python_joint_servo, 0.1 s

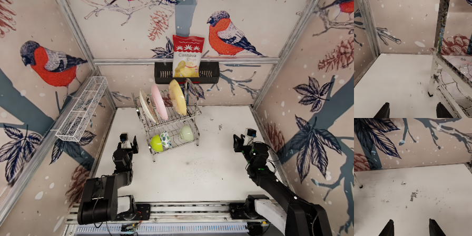R joints 0 58 17 29 -5 5, 342 -288 180, 97 10 -23, 7 -99 -12, 37. L joints 6 76 11 59 3 1, 354 338 155, 99 8 -13, 8 -100 -1, 51. Camera -111 62 898, 64 0 -77, -1 -100 -1
right.servo_j([0.008, 1.016, 0.300, 0.498, -0.090, 0.090])
right.gripper.move(0.037)
left.servo_j([0.112, 1.328, 0.190, 1.026, 0.044, 0.013])
left.gripper.move(0.051)

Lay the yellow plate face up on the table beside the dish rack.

right.servo_j([0.031, 0.966, 0.394, 0.358, -0.249, 0.052])
right.gripper.move(0.036)
left.servo_j([0.178, 1.257, 0.201, 0.942, 0.237, 0.046])
